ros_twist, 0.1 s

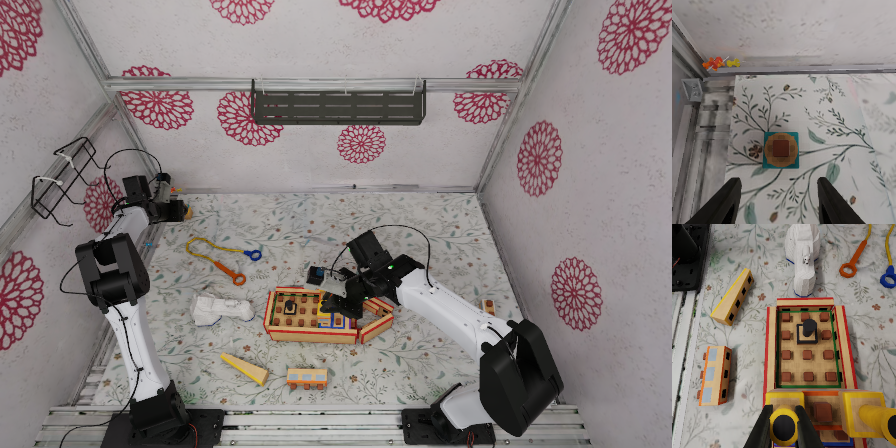R 223 -31 163, 1 70 -71, 100 -5 -3, 17. L 607 465 72, 71 -3 -71, -4 -100 0, 55. Camera -130 -65 890, 63 1 -77, 0 -100 -1

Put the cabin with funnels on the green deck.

right_twist: {linear: {x: 0.003, y: 0.001, z: 0.004}, angular: {x: 0.00, y: 0.00, z: 0.00}}
right_gripper: {position: 0.000}
left_twist: {linear: {x: 0.000, y: 0.000, z: 0.000}, angular: {x: 0.00, y: 0.00, z: 0.00}}
left_gripper: {position: 0.055}
